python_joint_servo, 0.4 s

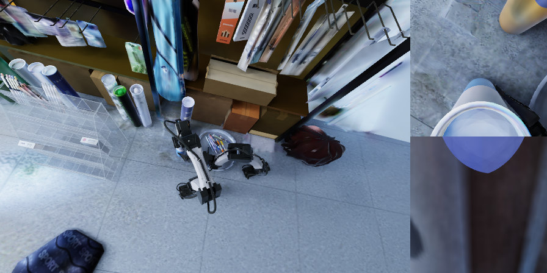R joints 69 131 56 70 26 1, 256 253 89, 72 69 -7, 70 -72 2, 64. L joints 7 69 77 -73 1 1, 260 258 254, 44 4 -90, 9 -100 0, 66. Camera -112 366 1193, 35 -24 -91, -29 -95 14
right.servo_j([1.211, 2.292, 0.976, 1.228, 0.447, 0.009])
right.gripper.move(0.064)
left.servo_j([0.116, 1.197, 1.346, -1.274, 0.017, 0.022])
left.gripper.move(0.066)

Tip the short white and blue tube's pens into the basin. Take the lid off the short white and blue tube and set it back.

right.servo_j([1.211, 2.292, 0.976, 1.229, 0.447, 0.011])
right.gripper.move(0.045)
left.servo_j([0.129, 0.961, 1.079, -1.024, 0.033, 0.037])
left.gripper.move(0.061)
